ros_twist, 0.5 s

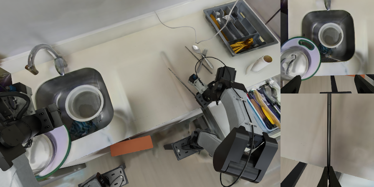R 191 -334 71, 26 7 -96, 30 -96 1, 5. L 276 270 316, 47 0 -88, -3 -100 -2, 92. Camera 68 24 814, 32 -13 -94, -37 -93 0

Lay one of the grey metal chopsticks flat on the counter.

right_twist: {linear: {x: 0.047, y: 0.256, z: -0.021}, angular: {x: -0.02, y: 0.03, z: -0.03}}
right_gripper: {position: 0.000}
left_twist: {linear: {x: 0.000, y: 0.000, z: 0.000}, angular: {x: 0.00, y: 0.00, z: 0.00}}
left_gripper: {position: 0.092}
